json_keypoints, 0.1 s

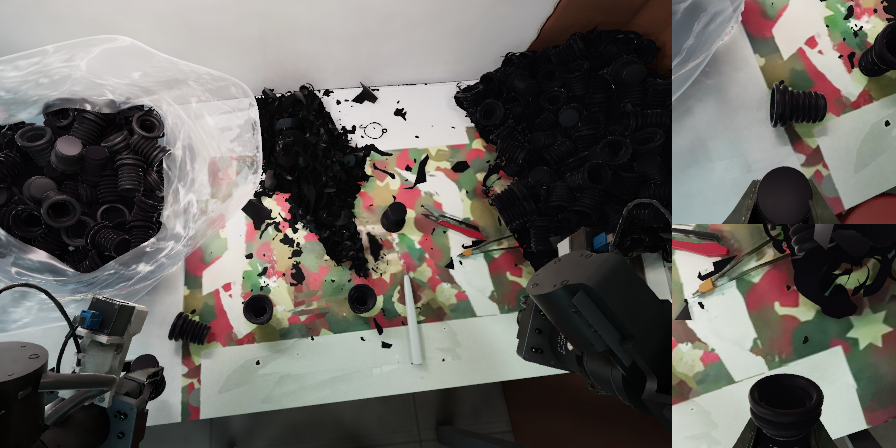R 203 -224 66, 36 -10 -93, -31 -95 -2, 27. L 184 242 64, 47 -24 -85, -36 -93 7, 26. Camera 148 48 541, 39 -7 -92, -9 -100 4
{"right": {"points": [159.3, -211.5, 177.4, 210.3, -201.3, 66.7, 195.8, -246.3, 65.9]}, "left": {"points": [127.4, 270.8, 165.6, 175.6, 220.5, 65.2, 192.1, 263.6, 62.2]}}

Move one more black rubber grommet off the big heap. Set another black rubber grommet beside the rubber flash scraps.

{"right": {"points": [149.5, -204.3, 159.6, 191.6, -189.3, 46.8, 189.4, -225.9, 47.0]}, "left": {"points": [147.9, 230.4, 173.3, 187.8, 197.8, 63.5, 195.6, 231.9, 61.8]}}
